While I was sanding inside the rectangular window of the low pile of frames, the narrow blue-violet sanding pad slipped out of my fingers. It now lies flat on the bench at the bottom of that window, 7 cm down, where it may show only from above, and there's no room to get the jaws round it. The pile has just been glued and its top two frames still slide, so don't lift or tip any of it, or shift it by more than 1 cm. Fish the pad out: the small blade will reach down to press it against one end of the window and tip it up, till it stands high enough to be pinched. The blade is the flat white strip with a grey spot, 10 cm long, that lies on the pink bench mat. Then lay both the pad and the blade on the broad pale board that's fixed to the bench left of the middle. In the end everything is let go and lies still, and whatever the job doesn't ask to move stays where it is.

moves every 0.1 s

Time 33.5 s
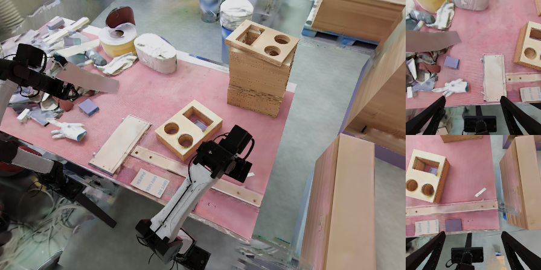C556 R519680342521590539588500452095 L360676423523586546589500455094

R502505502499502501494
R504511504499504502494
R509524509497509504489
R513534514495513506492
R513530514496513505500
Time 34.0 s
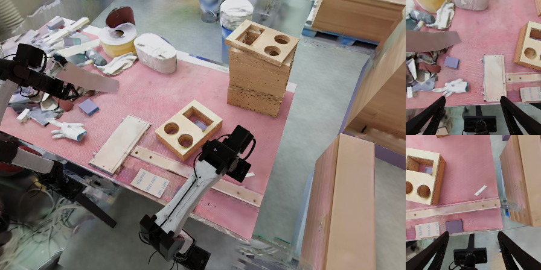C556 R521688344519592534584503446083 L360676423523586546589500455094

R514530515496514505493
R515530515497516505493
R515531514497516505500
R515536515496517506492
R515536516495517505493
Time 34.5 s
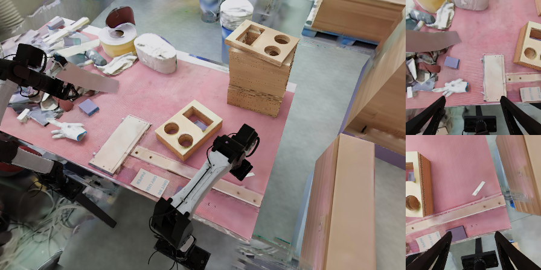C556 R527701350517595525573505432072 L360676423523586546589500455094

R514533516496516505500
R514535516495517505493
R515537515495517506493
R513534513495516505495
R514535514495517506492
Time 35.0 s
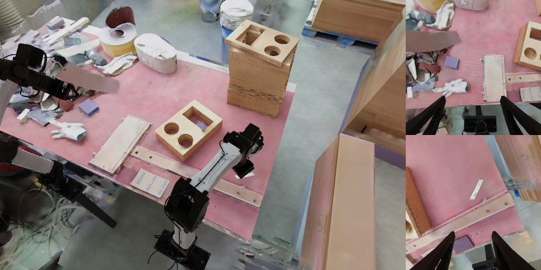C556 R532716356512598515558506419062 L360676423523586546589500455094

R514534514495518505493
R514531514496516505500
R515531515496517504500
R516530515496517504500
R515528514496517504500
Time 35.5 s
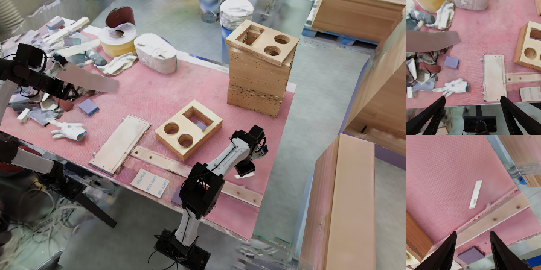C556 R537730362506600507541504409057 L360676423523586546589500455094

R512527510495515504500
R508523506496513504500
R505519503496511503500
R504515502497510503500
R504512502497508503500
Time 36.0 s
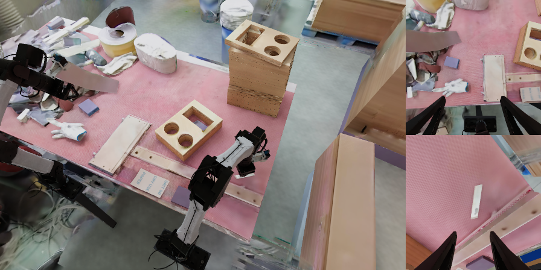C556 R539740365502600503529502404057 L360676423523586546589500455094

R504510501498507502500
R502509500498506502500
R501509498498506502500
R500511498497505503500
R500512497497505504500
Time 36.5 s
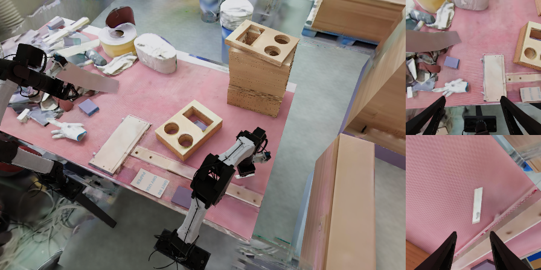C556 R540743366501600502524502403057 L360676423523586546589500455094

R499510496497504503500
R500505497498503502500
R500502497498502501500
R499502497498502502500
R499502497498502502500
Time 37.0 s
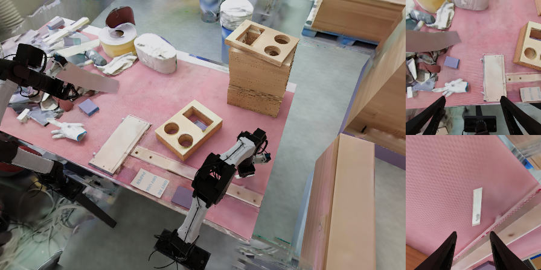C556 R540744366501600502522501402057 L360676423523586546589500455094

R499502496498502502500
R499502496498501502500
R499502496498501502500
R499502496498501502500
R499502496498501502500
R499502496497501502500
R499502496497501501500
R499502496497501501500
R499501496
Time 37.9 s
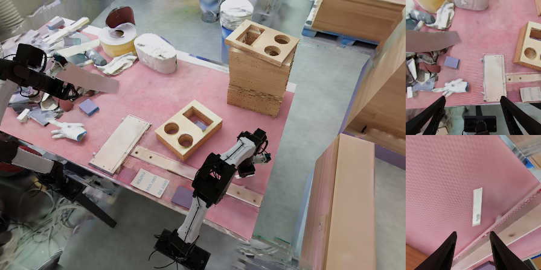C556 R540744366500600502521502402057 L360676423523586546589500455094

R499501496
R499501496
R499501496
R499501496
R499501496
R500501497
R500500497
hold
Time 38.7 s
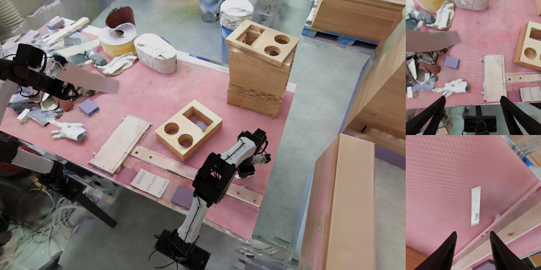C556 R539745365499600500521500402057 L360676423523586546589500455094

hold
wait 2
R502502500500500500495
R502505500500500500495
R503507500
R504510500
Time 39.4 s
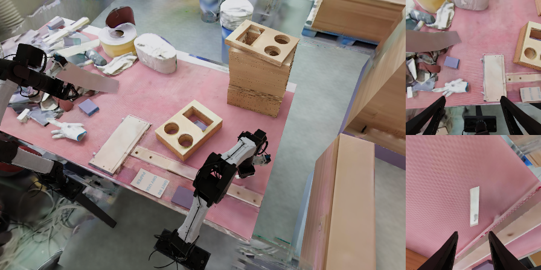C556 R540745365499600499520499402053 L360676423523586546589500455094

R504509500
R504510500
R503511500
R502512499
R501514498
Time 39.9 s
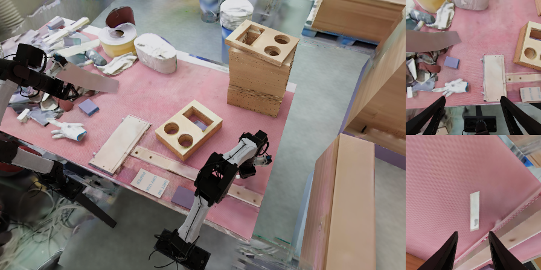C556 R541747365499600500519500402053 L360676423523586546589500455094

R501514498
R501513498
R501513499
R500513498
R499514498
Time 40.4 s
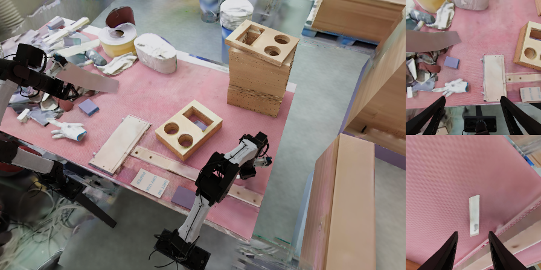C556 R542750365499600500519500402053 L360676423523586546589500455094

R499515498
R499515498
R500515499
R499515499
R499515499
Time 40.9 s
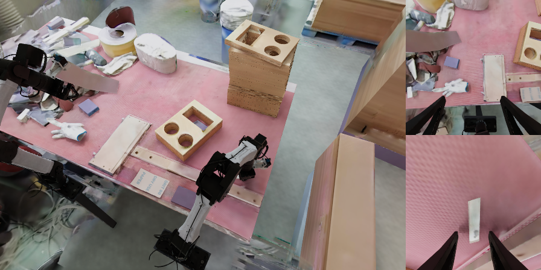C556 R542754365499600499519500402053 L360676423523586546589500455094

R499515498
R499515498
R499515498
R500500500500500500500
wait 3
R501501501500500500460
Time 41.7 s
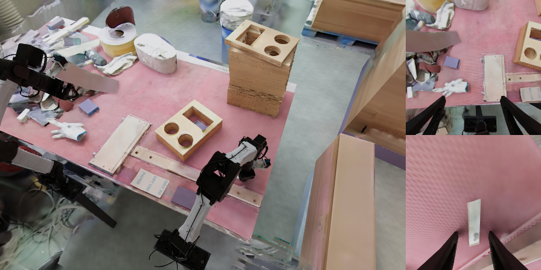C556 R542755365499600499519500402043 L360676423523586546589500455094

R501502501500500500460
R501502501500500500467
R500502500500500500484
R500495500500500500484
R500488500500500500484
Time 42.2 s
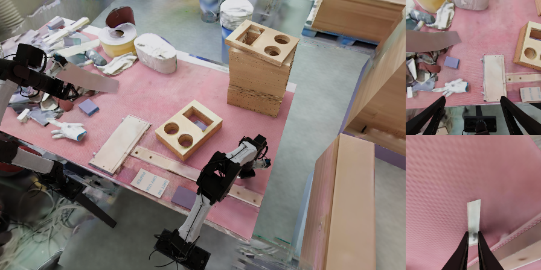C556 R542754365499600499519500402017 L360676423523586546589500455094

R500477501
R500467501
R500462500
R498459498
R497467497
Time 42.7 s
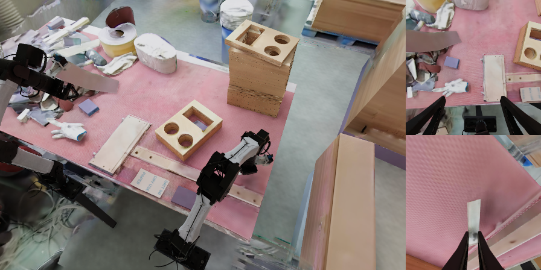C556 R543747366498600498519499402017 L360676423523586546589500455094

R497475496
R497481497
R498485498
R500485500503500498490
R501485501503500498490
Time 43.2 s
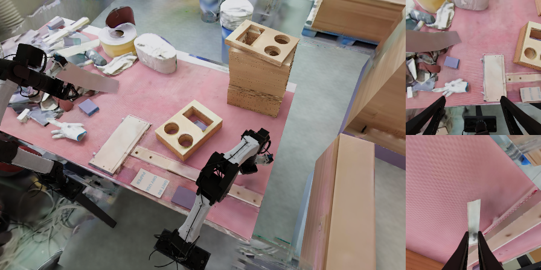C556 R542745365497600497519497402017 L360676423523586546589500455094

R501485501503500498490
R500485501503500497490
R501485501503500497490
R501485501503500497490
R500485501503500498490
R500485501503500498490
R500485501503500498490
R500485501503500498490
R501485501503500498490
R500487501503500498490
R500491501
R500496501
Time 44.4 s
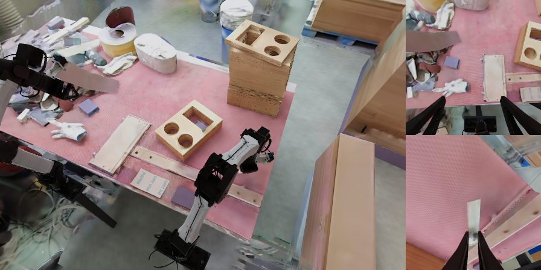C556 R542741365499600499519499402017 L360676423523586546589500455094

hold
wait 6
R495494501501497500490
R490489502502494499490
R480480504502489499490
R471475505502484500490
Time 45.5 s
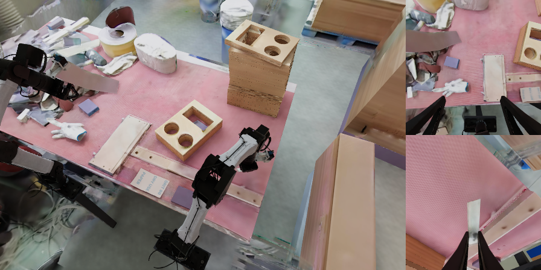C556 R542738365501600501521501402017 L360676423523586546589500455094

R469479506501483500490
R464483505500482501490
R462486503499481501490
R463489502499481502490
R459492502499480501490
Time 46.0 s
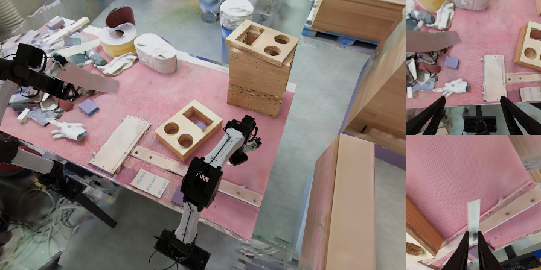C556 R528726369503600506543504410017 L360676423523586546589500455094

R457495502500480501490
R458499502499481501490
R457501504500480501490
R456502505501480500490
R458504505501481500490
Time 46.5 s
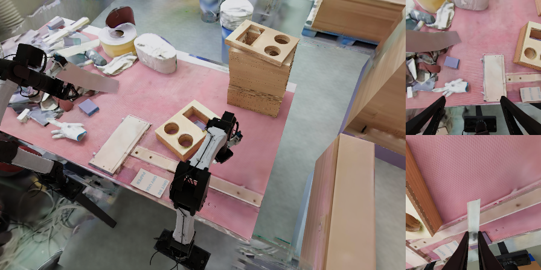C556 R513724370502600506561504421017 L360676423523586546589500455094

R457502507502481500490
R458502509503481500490
R459503508503481500490
R458503508503481500490
R457502508503481500490
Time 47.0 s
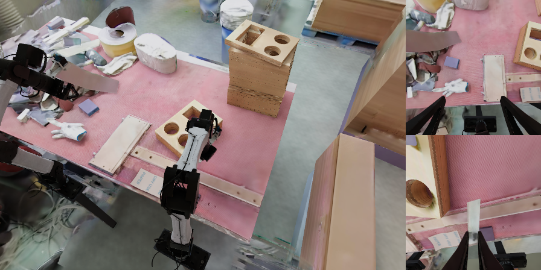C556 R494722372501600509579505439017 L360676423523586546589500455094

R459503508502482500490
R457503508502481499490
R457503507502481499490
R459503507502481499490
R459503507503481499490
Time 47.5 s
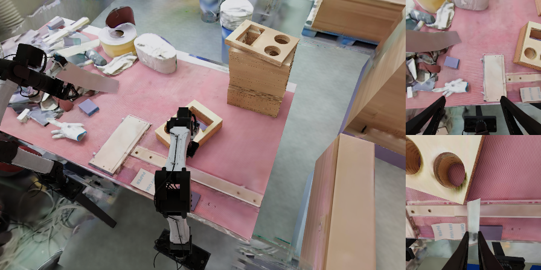C556 R477721374500599512591505459017 L360676423523586546589500455094

R459503507503481499490
R460502508503482499490
R459503509503482498490
R458504511504481498490
R460505513504482498490
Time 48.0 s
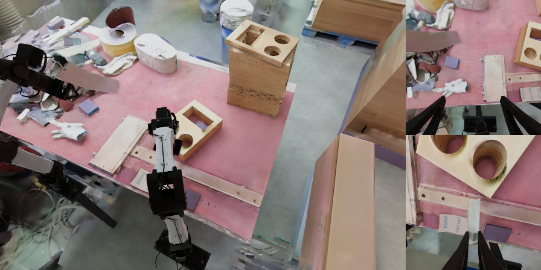C556 R460720374497599515598505481017 L360676423523586546589500455094

R458508515503481498490
R457511516503481498490
R459513515502482498490
R458514514502481498490
R457513515502481498490
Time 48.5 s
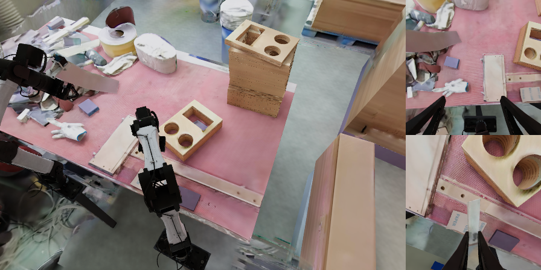C556 R444720377495598517600505504017 L360676423523586546589500455094

R458513515502482498490
R455514514502481497490
R455514513502480497490
R457514512502481497490
R457515511502481497490
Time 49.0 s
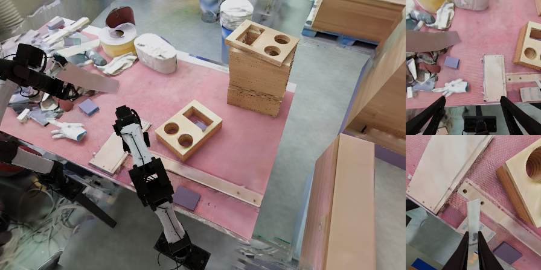C556 R429721380492598519597503525017 L360676423523586546589500455094

R456516511502480497490
R457516510501481497490
R456517509501480497490
R456519508501480496490
R459519507500481496490
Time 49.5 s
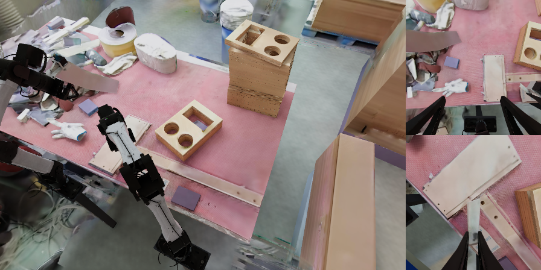C556 R411722384488597522588500548017 L360676423523586546589500455094

R459526508500480496490
R461533508500479495490
R467535507500480496490
R468541507500480496490
R469545509500480497490
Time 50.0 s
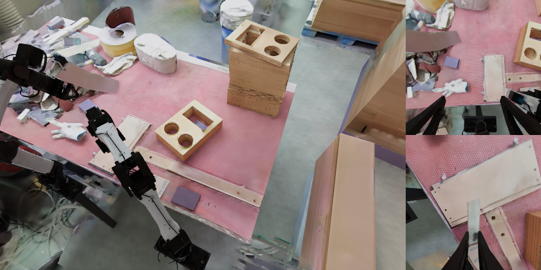C556 R398729387487597521575496566017 L360676423523586546589500455094

R471541511501482498490
R474544509501485499490
R478544507501487499490
R483542505501490500490
R487545503500493500490
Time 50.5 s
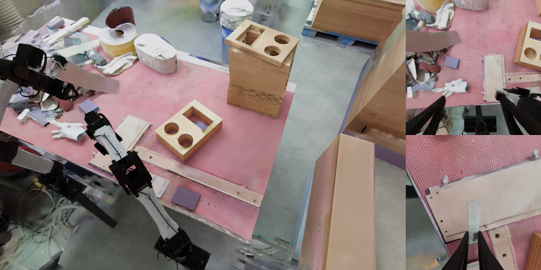C556 R393738390485597521566493575017 L360676423523586546589500455094

R491542500499495500490
R491537500499496500490
R491530500499496500490
R491525500499497500490
R493525498498497499490
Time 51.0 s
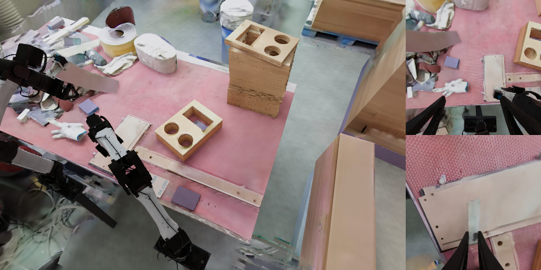C556 R392742391485596522565493576017 L360676423523586546589500455094

R494526497497497499490
R494526497497497499526 L499502500500503501494
R494526497497497499526 L498505500500505502494
R495514495497497499521 L497511499499512504490
R496503493497497499500 L495517498498518506493
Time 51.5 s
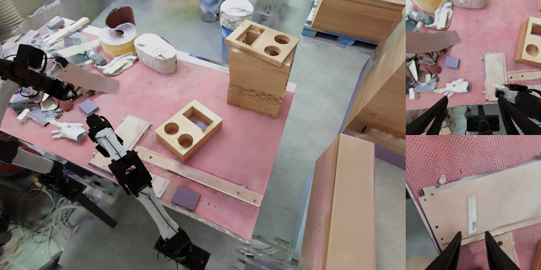C556 R392742391485596522565493576041 L359677423523587545588501452086

R503490493498497500500 L494519498498522507489
R509478494500498501500 L496519498498524507493
R512472495501498502500 L498517497498522505500
R521470499503498505500 L499516496498522505493
R531476505505499507500 L499515496498521504493
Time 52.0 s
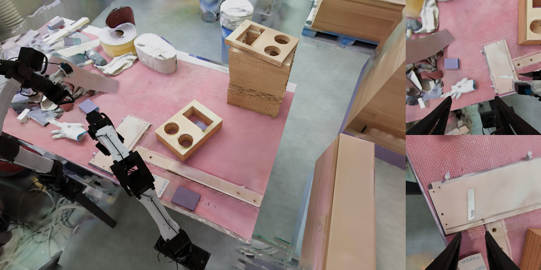C556 R398733388484596523565493576041 L356684423524590537573509432072

R538485509505500507500 L498516496497521505500
R523492511505499507500 L499513495497516503500
R517491513507498508500 L499513494497516503493
R519490513508497509500 L499514492496517503493
R525487511508497509500 L498516492496518504500
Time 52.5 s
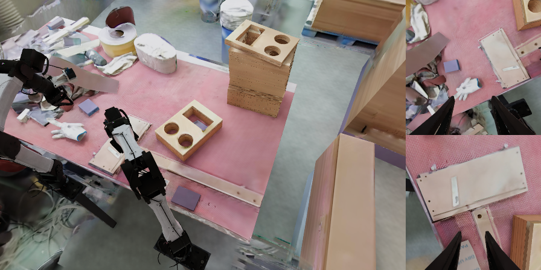C556 R413728390480594527568494573041 L355688424525591532557513419064

R518486513507497508500 L499514493495514502500
R519484516509498509500 L499514492495515503493
R520487513508497509500 L498514492496516503493
R527488510508497509500 L497517491495518504500
R519489511507497508500 L498514491495514502500
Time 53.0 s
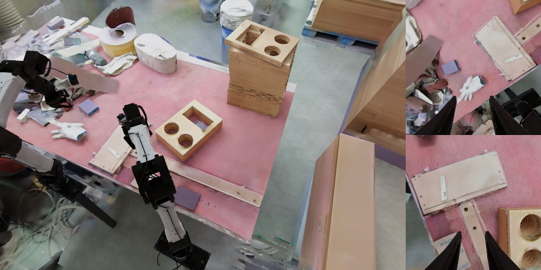C556 R427722394474590535571494570041 L353692424524594526541515410057

R520486513508497508500 L500515490495515502500
R520487513508497509500 L501516488495516503500
R526487511508497509500 L502519487495518504500
R520489510507497508500 L502515489495514503500
R521488512508497508506 L509517485496514503500
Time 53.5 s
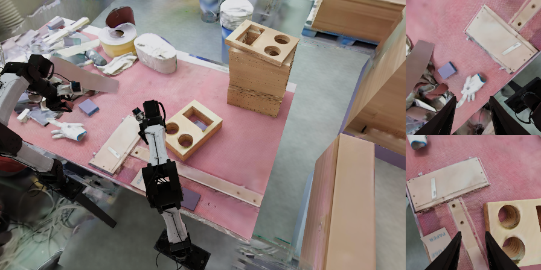C556 R440717398469585542574494567042 L353697422523595520525514404057

R522490512509496508506 L515520482496515504500
R527491511509496509500 L520524476496518506500
R519493510508496507500 L514514482499513504500
R520496512509496508509 L515512481500513504500
R521501513509496508509 L518514479501513505500
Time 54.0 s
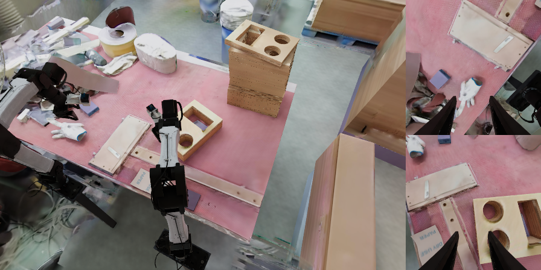C556 R452714400463580548576495565052 L360706416521597513507512401057

R528505513510496509505 L525520473499516506500
R522502513509497507500 L518515479499512504500
R521501513510496507509 L516514481499510504500
R521500514511495508509 L518516480500511504500
R528504514511496509505 L523521474499513506500
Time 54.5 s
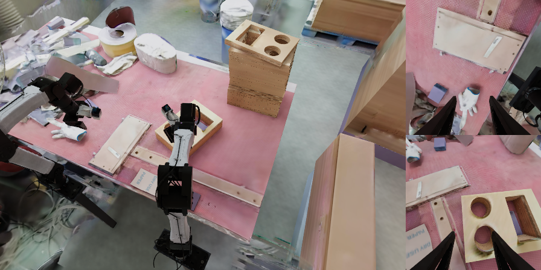C556 R466715403459573554577497563063 L370714408517598508485510402057

R523505512509496507500 L516515479499509504500
R522508513509496507508 L515514482499508504500
R522512514508495508508 L517516481500510505500
R529517515508496509505 L522522475499513506500
R524519513505496507500 L516518479498509505500
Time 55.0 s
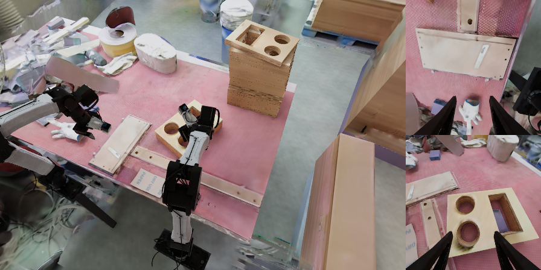C556 R480715407456565562580497560070 L379720400513599505467509406057

R524518513506496507508 L514519482498508505500
R524514514508495508508 L516521482498509506500
R530512517510496509505 L521526476497512508500
R525509515509497507500 L515521481497509506500
R524507515509496506508 L511521485498508506500
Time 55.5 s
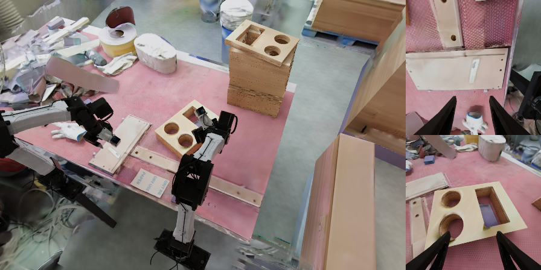C556 R494720409453559566582500558080 L388728393508600503452506413057

R522505515510496506508 L508520488498507505500
R521507516510495506505 L509522487498508506500
R521510513508496506500 L508520487498508506500
R518510512507496506500 L505517489498507505500
R508507510506496504500 L500511493498504504500
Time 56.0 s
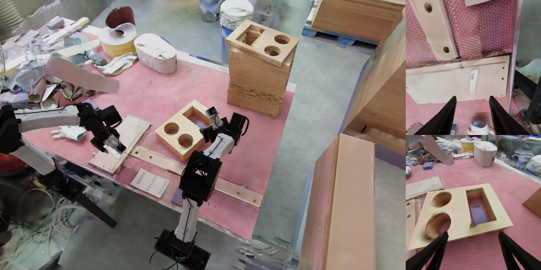C556 R503721412451552570582501557086 L393734390504600502444504417057

R505506509506496504500 L498510493498503504500
R504507508505496503500 L497509493498503504500
R507509508505496503500 L496510492498504504500
R508510508504497503500 L495510492498504505500
R508511507504497504500 L495509493498504505500
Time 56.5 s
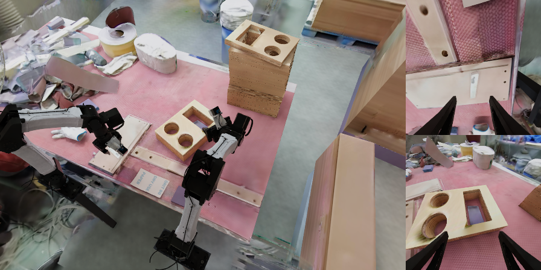C556 R506720414450549571582501557086 L394737390504600502441504419057

R507511507504496504500 L496509493498504505500
R506510507504496503500 L495509493498503504500
R503510506504496503500 L495507493498503504500
R500510505503497502500 L493506493497502504500
R498510505503496502500 L493504494497502504500
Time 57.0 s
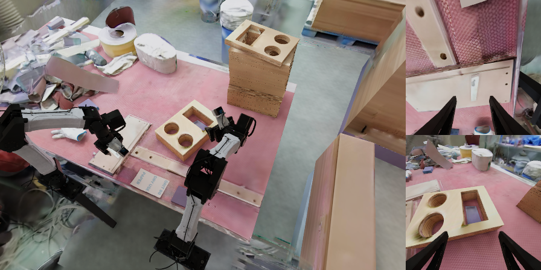C556 R509720414449547572582501557086 L395738390503600502440504420057

R498510504502497502500 L493504494497502504500
R498511504502497502500 L493503494497502504500
R498511504502497502500 L493503494497501504500
R498511504502497502500 L493503494498501504500
R498511504502497502500 L493503494498501504500
R498511504502497502500 L493503494498501504500
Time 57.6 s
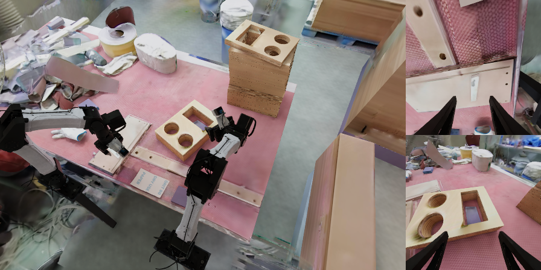C556 R509721415448546572581501558086 L395739390503600502440503420057

R498510503501497502500 L493503494497501504500
R498506502 L493503494497501503500
L493502494497501503500
R500497501 L493502494498501503500
R500497501 L493502494498501503500
